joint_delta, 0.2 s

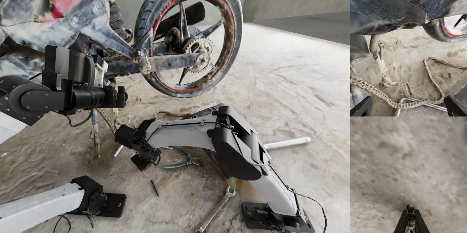R joints 72 132 107 -53 3 21, 159 156 20, 11 17 -98, 78 -63 -2, 11. L joints -23 52 64 -48 -19 -13, 275 257 293, 83 1 -56, 0 -100 -2, 95. Camera -86 1 554, 71 7 -70, 6 -100 -3

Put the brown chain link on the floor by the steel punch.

R495515503508514502518 L500500500500500500501
